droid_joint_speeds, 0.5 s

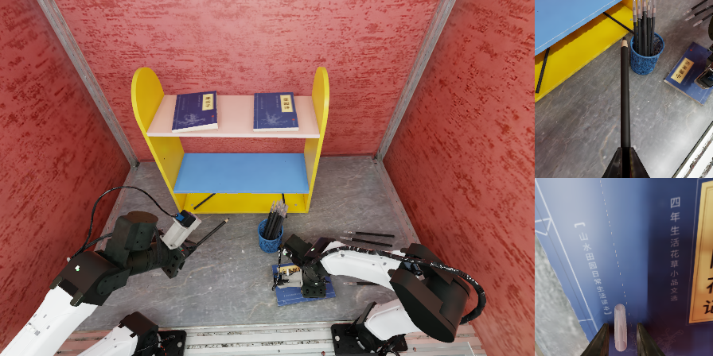R joints 46 82 38 -46 0 -41, 140 -161 22, 0 -1 -100, 100 -5 0, 24. L joints -30 43 53 -55 10 10, 182 165 244, 51 -51 -70, -70 -71 0, 7. Camera -125 -22 855, 66 -2 -75, -3 -100 0

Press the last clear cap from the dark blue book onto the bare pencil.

[0.00, 0.00, 0.00, 0.00, 0.00, 0.00, 0.76, 0.01, 0.00, 0.00, 0.00, 0.02, 0.02, 1.00]
